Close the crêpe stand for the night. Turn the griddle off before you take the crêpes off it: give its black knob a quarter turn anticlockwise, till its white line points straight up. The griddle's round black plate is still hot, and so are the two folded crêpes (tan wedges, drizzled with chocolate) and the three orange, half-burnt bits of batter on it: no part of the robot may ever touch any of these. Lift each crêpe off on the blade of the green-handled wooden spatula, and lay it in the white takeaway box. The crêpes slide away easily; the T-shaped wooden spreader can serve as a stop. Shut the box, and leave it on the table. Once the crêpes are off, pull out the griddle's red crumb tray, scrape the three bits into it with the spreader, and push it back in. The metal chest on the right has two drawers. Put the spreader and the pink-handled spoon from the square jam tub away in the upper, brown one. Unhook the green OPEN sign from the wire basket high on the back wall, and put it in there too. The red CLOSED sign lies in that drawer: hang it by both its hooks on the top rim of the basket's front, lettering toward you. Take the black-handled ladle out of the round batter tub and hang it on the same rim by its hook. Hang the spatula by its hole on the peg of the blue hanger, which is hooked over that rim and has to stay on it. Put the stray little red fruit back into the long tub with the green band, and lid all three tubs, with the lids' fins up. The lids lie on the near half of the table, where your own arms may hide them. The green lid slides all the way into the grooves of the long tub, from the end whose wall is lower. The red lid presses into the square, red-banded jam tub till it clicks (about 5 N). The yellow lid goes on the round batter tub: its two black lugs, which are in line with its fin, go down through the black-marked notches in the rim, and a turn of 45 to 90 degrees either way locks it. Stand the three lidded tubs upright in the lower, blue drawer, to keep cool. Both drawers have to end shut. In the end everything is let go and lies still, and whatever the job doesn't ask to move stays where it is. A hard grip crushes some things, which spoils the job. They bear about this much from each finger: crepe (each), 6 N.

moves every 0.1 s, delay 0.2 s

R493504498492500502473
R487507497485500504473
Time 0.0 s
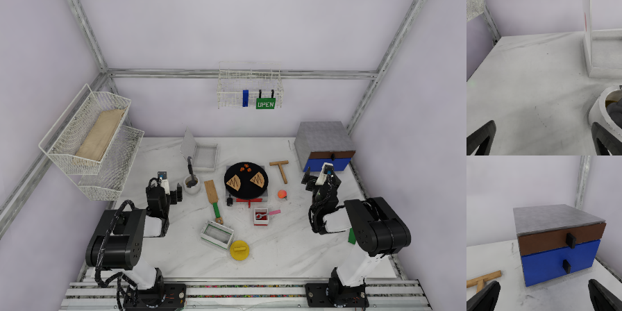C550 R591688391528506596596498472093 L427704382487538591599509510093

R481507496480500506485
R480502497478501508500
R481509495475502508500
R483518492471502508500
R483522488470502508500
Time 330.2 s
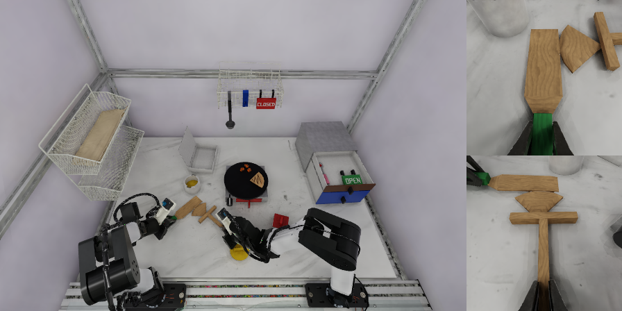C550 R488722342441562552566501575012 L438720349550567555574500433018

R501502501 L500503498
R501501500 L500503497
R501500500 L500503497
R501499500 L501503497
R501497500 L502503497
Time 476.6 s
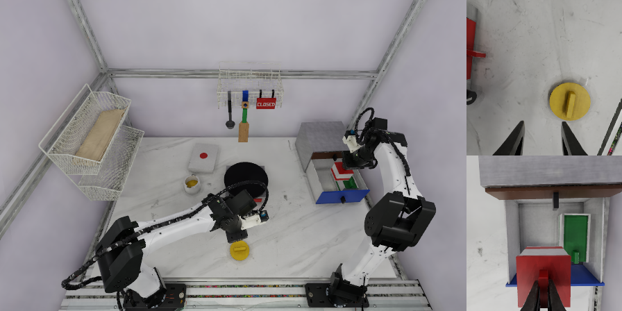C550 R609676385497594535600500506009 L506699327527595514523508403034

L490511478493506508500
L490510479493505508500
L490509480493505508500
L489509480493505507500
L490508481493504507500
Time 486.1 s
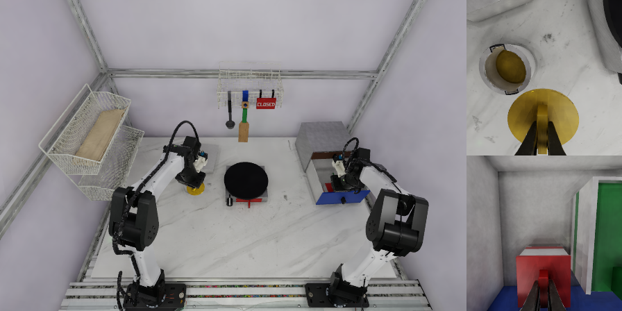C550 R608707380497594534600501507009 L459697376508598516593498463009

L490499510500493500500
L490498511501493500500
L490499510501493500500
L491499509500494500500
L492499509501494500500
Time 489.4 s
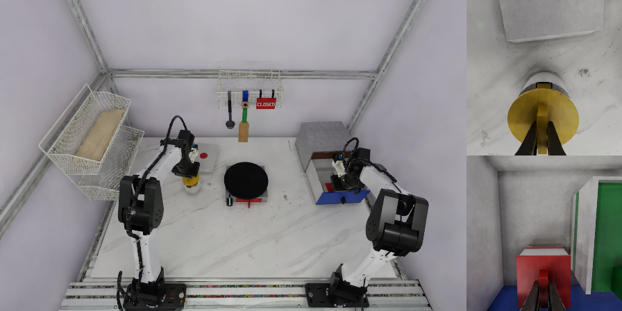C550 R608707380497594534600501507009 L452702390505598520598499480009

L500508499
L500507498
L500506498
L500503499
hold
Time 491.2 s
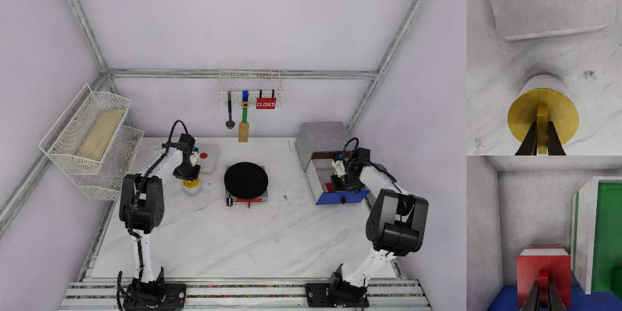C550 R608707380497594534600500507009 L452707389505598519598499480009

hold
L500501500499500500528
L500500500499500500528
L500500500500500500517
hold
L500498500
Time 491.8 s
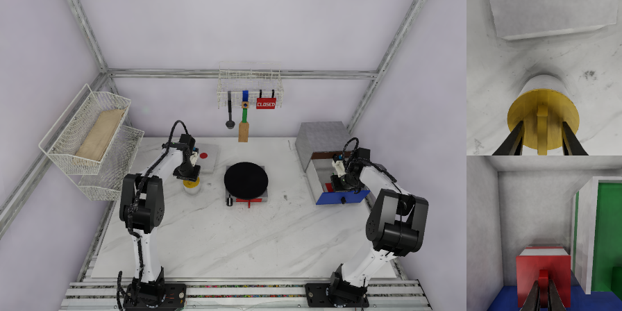C550 R608707380497594534600500507009 L452708389504598518598499480036

hold
L500487499
L499475497
L499462496502500499500
L499452495504501498500
L498460493511503496500
L499469492519505493500
L499479492524507491500
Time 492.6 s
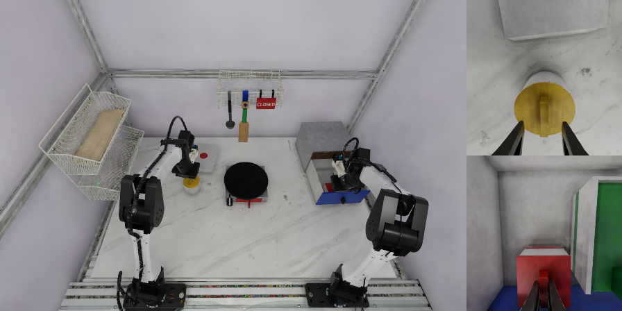C550 R608707380497594534600500507009 L452700389505598520598499480036

L501484500528508490500
L503483508532509489540
L503481511534510488540
L502477510536511488538
L502474509537511488518
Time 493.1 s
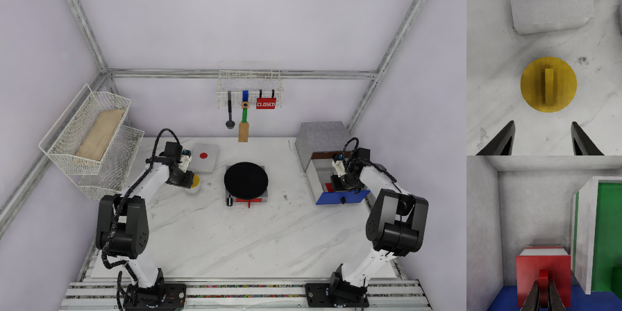C550 R608707380497594534600500507009 L448701380515590540597495475074

L502475508538511489510
L503475507539512489500
L504479509540512490500
L504480510540513490500
L506480512540513491500
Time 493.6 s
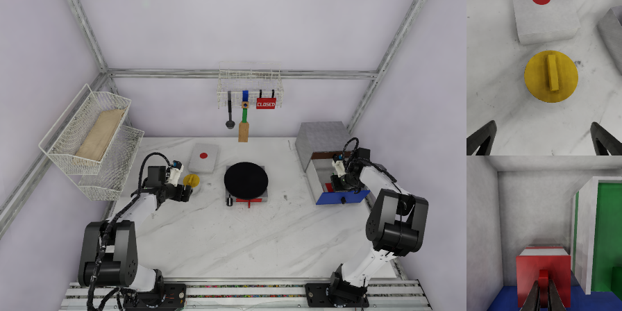C550 R608707380497594534600500507009 L444704375529571564594490468092

L507477514539512493500
L508477514535511495500
L508475513532510496500
L507472513529509497500
L506474510526508497500
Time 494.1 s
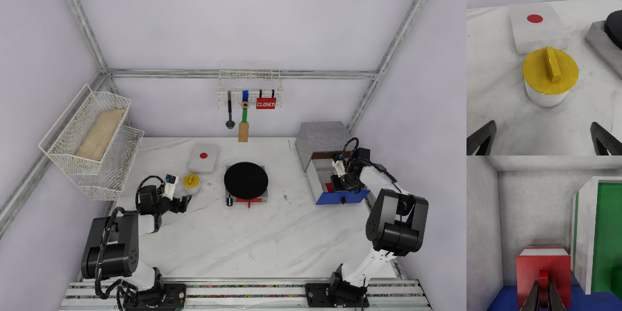C550 R608707380497594534600500507009 L444710375540548578591490459092

L506477507523507498500
L505480505522506498500
L505481504520506498500
L505479504517505499500
L505475504515505500500
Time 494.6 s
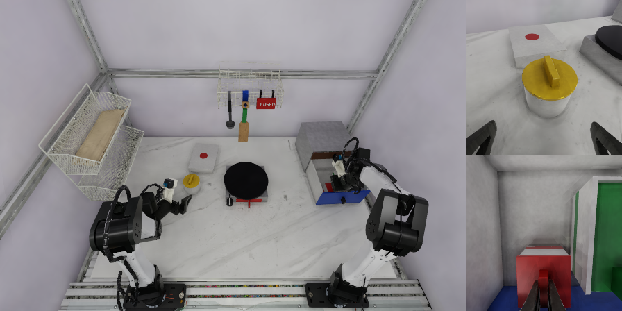C550 R608707380497594534600500507009 L444711376545533583589493455092

L506475503512504500500
L505481501509504500500
L505484500508503500500
L504487500507503500500
L503490500505502500500
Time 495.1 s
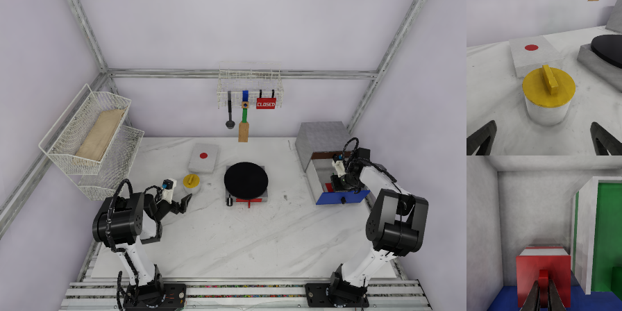C550 R608707380497594534600500507009 L445708377547526585588496453092

L502494500
L500499500
hold
hold
L499502500
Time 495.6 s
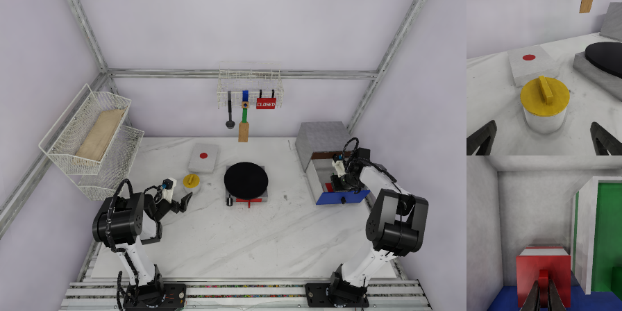C550 R608707380497594534600500507009 L446705377549521585587499450092

L499502500
L499502500
L499502500
L500502500
L500502500
L500502500
L505508508
L510513516
L512516524
L512510527502498501500
L509503525505497501500
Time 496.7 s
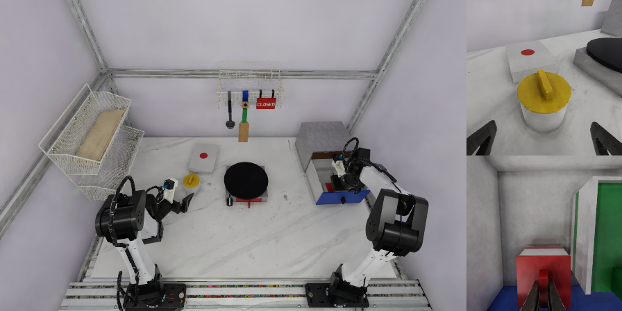C550 R608707380497594534600500507009 L448710380549525583587496450092

L506499521505497501500
L504499518505498501500
L503498516504498501500
L504498515504498501500
L505498513504499500500
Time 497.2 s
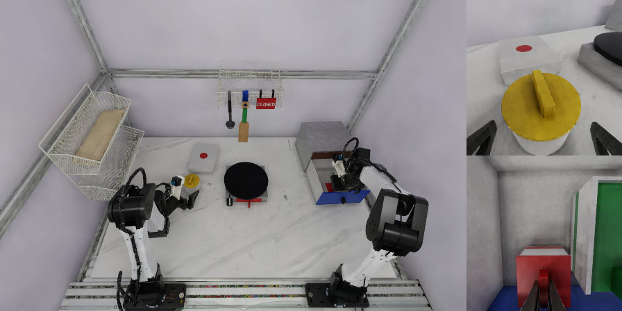C550 R608707380497594534600500507009 L451714386548525584587497451092

L505499513504499500500
L504499513503499500500
L504498512504499501500
L503496510504499501500
L502496507503499501500
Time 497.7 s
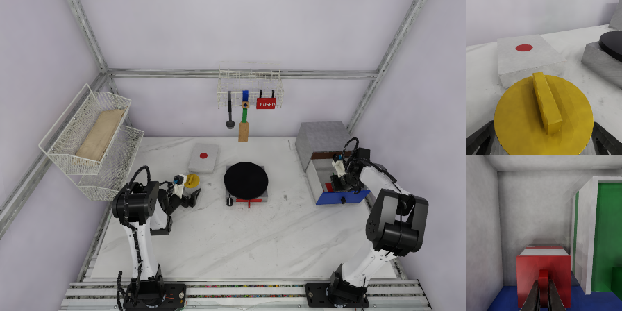C550 R608707380497594534600500507009 L452716389547524585588497452092

L501495506503500500500
L502494505503500500500
L502494505503500500500
L502495505503500500500
L502495505503500500500
L501497503
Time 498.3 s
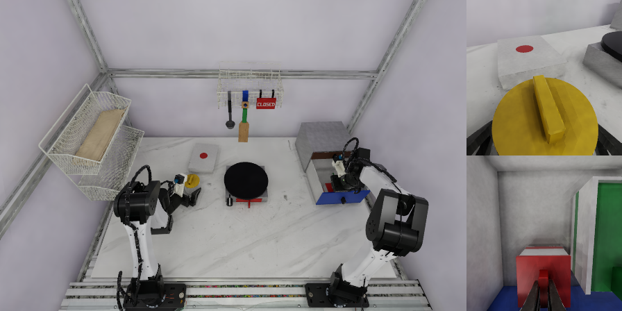C550 R608707380497594534600500507009 L452716390547524585588497452092

hold
hold
hold
hold
R500500500500499500523 L500501500500500500471
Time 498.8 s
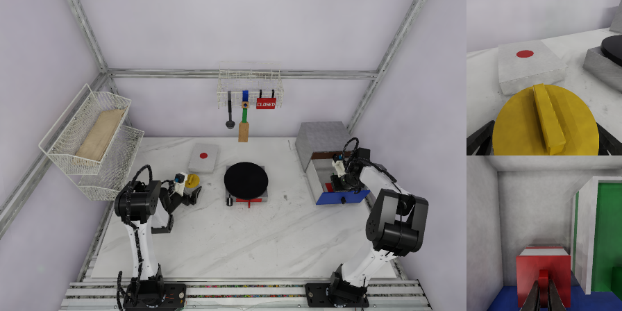C550 R608707380497594534600500507009 L453715391547522585588498452092

R500500500500499500523 L500501500500500500471
R500500500500500500515 L500500500500500500484
L500500500499500501491
L500500500499500501491
L500501500499500501491
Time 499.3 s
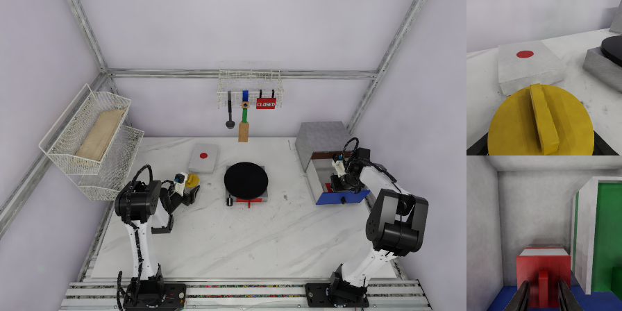C550 R608707380497594534600500507031 L453715391547522585588498452072

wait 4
R500488501 L500490499
R500477502 L500479498
R500463503 L504476486500507500490
R499454504 L508474474503514500490
R498465499 L509481475504514500490
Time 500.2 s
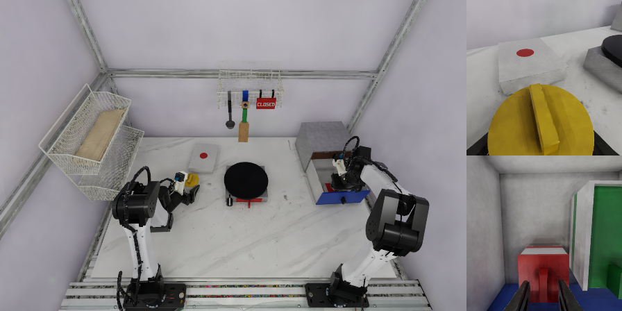C550 R609702381497594534600500507031 L453712390547525585588497452072

R494467494499498501500 L512485470504517499490
R490467490498496501500 L516483466505521499490
R477471487500490503500 L521481459505525499490
R465478485503484504500 L524479457506528499490
R454488479504479506500 L528481456506529499490
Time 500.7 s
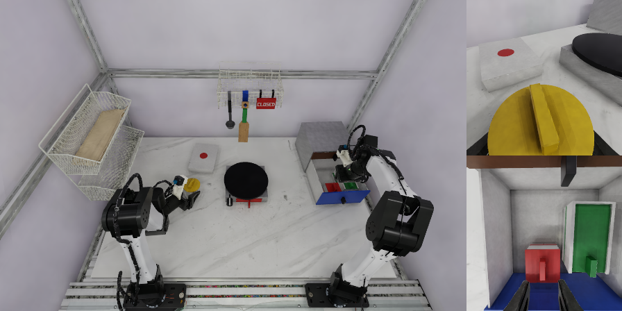C550 R609691382497594534600500509031 L456709379562527574578495437072

R450492476505477507500 L529486453505529499490
R450493478506476508500 L531490452504529498490
R451493481507476508500 L532492453503529498490
R451493483508476508500 L534493454502529498490
R450492484509475509500 L536494454502529498490
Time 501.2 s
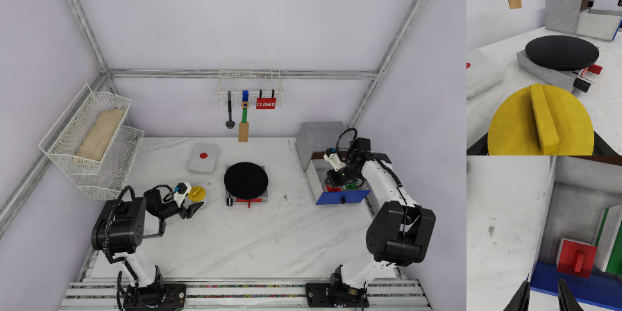C550 R593691374482593532594506534031 L465705365581525554556498417072

R450492483509475509500 L538495456502528497490
R451492483509475509500 L538496459501526496490
R451493483509476509500 L539496464501524496490
R451492482508476509500 L539495468502522496490
R451492482508476510500 L539496473503519496490
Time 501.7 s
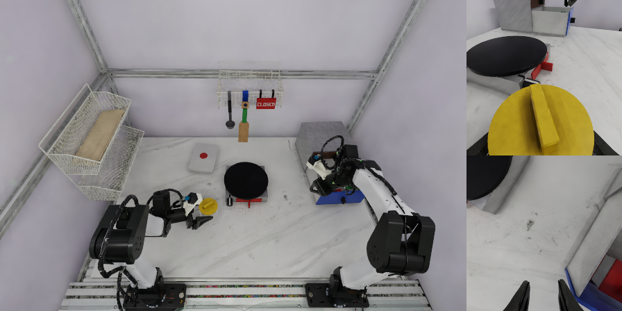C550 R576692368466590529579511560031 L479706350593526527529497404072

R451492481508476510500 L539497477503517495490
R451493480508476510500 L540499483502515495490
R451493480508476510500 L540500488502512496490
R452493480508476510500 L539503494503509496490
R453493479507477511500 L537505498503506496490
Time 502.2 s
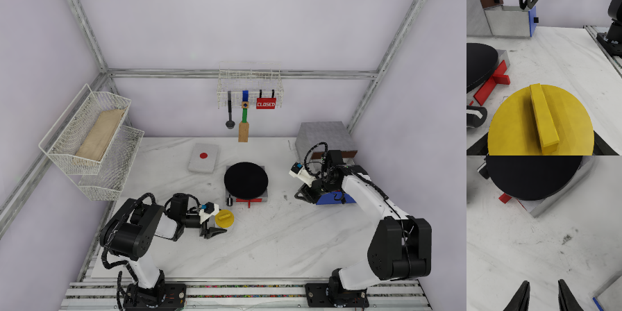C550 R559693361452585521557512581031 L496708340597526505506496400072

R453493479507477511500 L526512502503503496490
R453493478507477511500 L517515505504501496490
R453494478506476511500 L508507507505500495490
R453495478505476511500 L504501505503500496490
R453497478504476511500 L501501502
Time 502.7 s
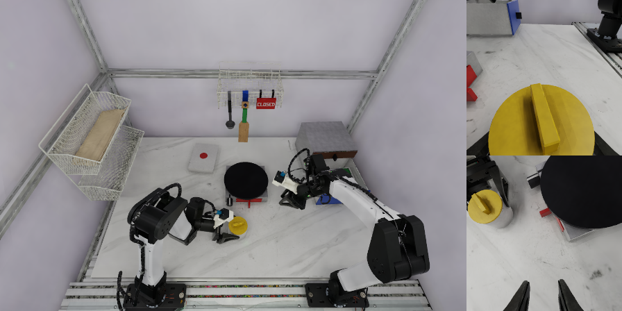C550 R542693355441580511531510595031 L506714338597524499499498400072

R453500478503477510500
R454499478503477510500
R455496480504477511500
R467493486503483510500
R470491489504485510500
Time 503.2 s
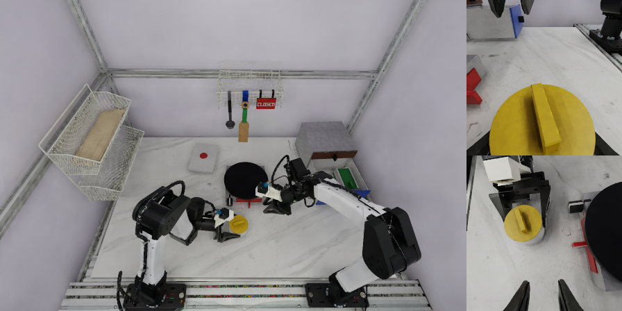C550 R526696347435575495501508600031 L506714339597523500500499400072

R472490490503487509500
R471491489503486509500
R475491490501488508500
R479492491501490507500
R482491492501491507500
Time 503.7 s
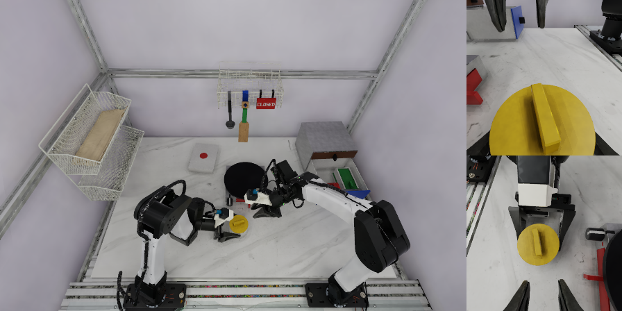C550 R517697344432572487485503599031 L506714339598522500500499400072

R483491492500492506500
R484491492500492506500
R485492492500493506500
R486492491499493506500
R486492491499493506500
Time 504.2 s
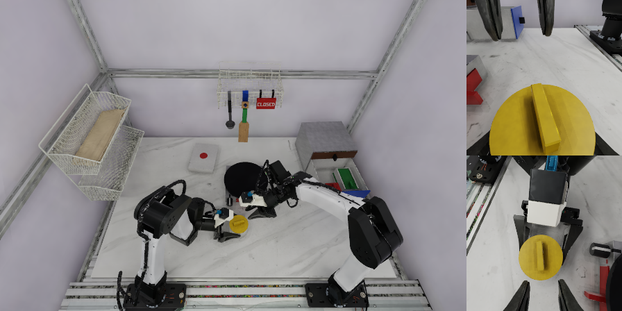C550 R512697342432571483477501597031 L506714339598522500500499400072

R489492493499495505500
R491492494498496505500
R493492495498497505500
R494492495498497505500
R494492495498497505500
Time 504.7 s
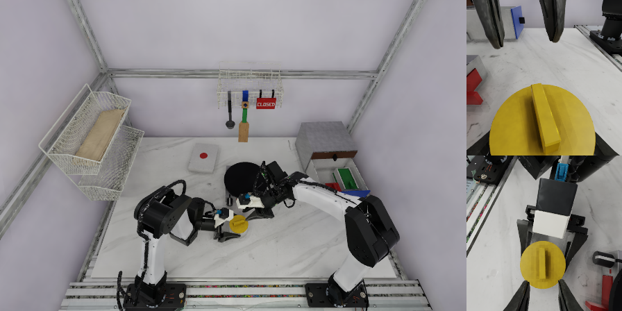C550 R510697342432571481473500596031 L506714339598522500500499400072

R494492495498498504500
R495493496498498504500
R497495497499499502500
R498497498
R499499498
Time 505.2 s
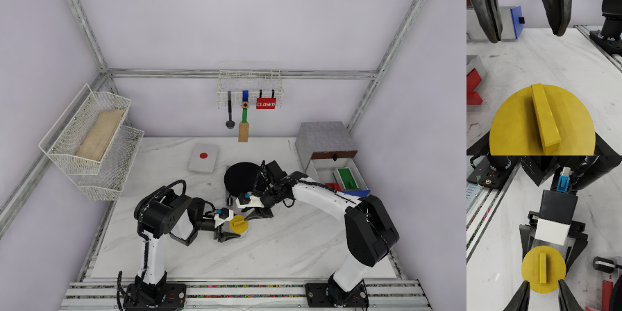C550 R509695341429568479472500596031 L506714339598522500500499400072

hold
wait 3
R498507500
R495515499500501500500
R493523498
R493529497498502499500
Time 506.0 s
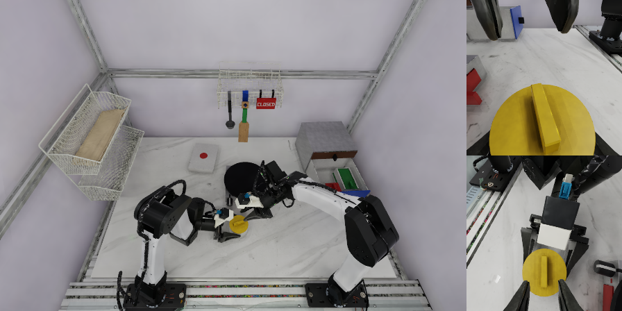C550 R508695341429567479471499596031 L506714339598522499500498400072

R495529497498503499500
R496524499499503499500
R496520500
R497518501
R498519500
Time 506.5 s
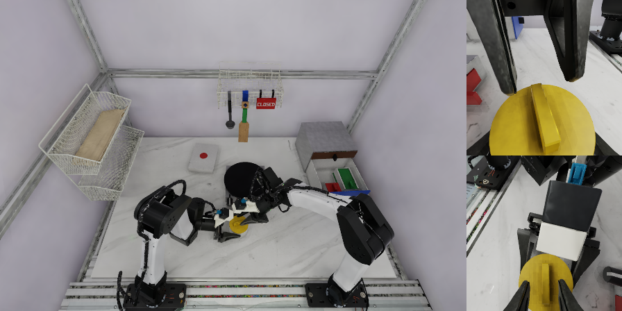C550 R505701339428566479472499596031 L506714339598522499500498400072

R500519500
R500519500499502498500
R501518499499502497500
R502516499499501497500
R503514499500501497500
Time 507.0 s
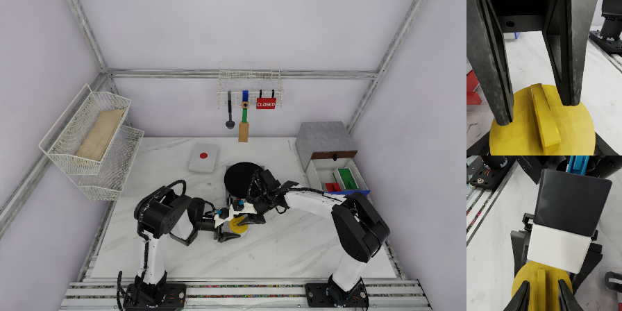C550 R503705339427565479472499596031 L506714339598522499500498400072

R504512499500501497500
R504511499500501497500
R504512499500501497500
R504511499500501497500
R504511499500501497500
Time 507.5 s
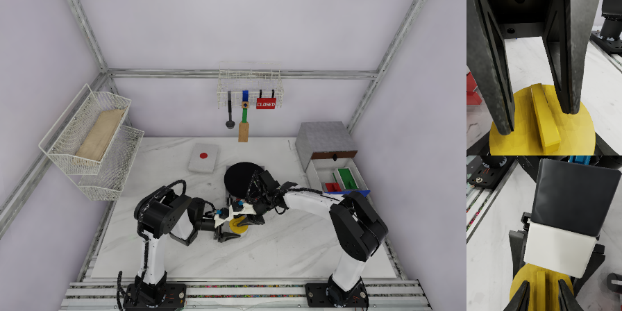C550 R503706339427565479472499596031 L506714339598522499500498400072

R503508500
R502504501
R501502501
hold
hold
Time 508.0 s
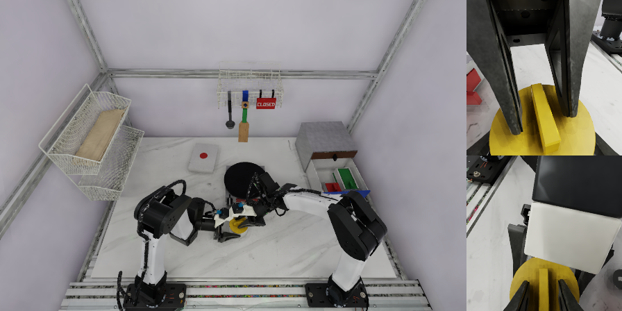C550 R504708339429567480472500596031 L506714339598522499500498400072

hold
R500500500500501500475
R500500500500501500475
R501500500500501500488
R501500500
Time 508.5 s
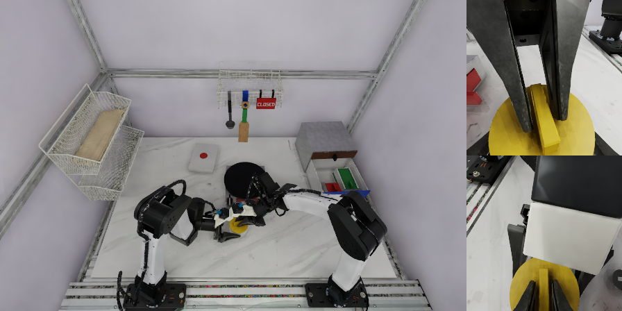C550 R503708339428567480473500596009 L506714339598522499500499400072

hold
hold
R501500500500507499500
R501501501500514499500
R501501501499521499500
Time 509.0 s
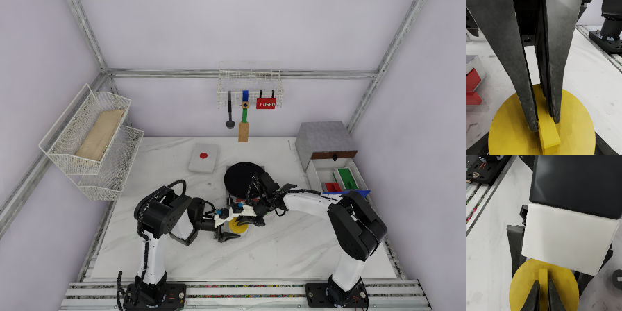C550 R503708339428566481474500597009 L506714339598522499500499400072

R500501502498524499500
R500501503498527499500
R500501505497529499500 L499500502
R500501505497529499500 L500500502
R500501505497529499500 L500500502
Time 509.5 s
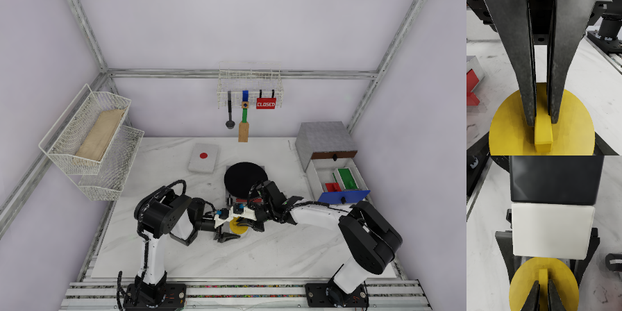C550 R503708339425566502501498600009 L506714338598522498498499400072

R501501505497530499500
R501501505498530499500 L500500502
R502501505498530500500 L500500502
R502501505498529500500 L500500502
R502501505498529500500 L500500502
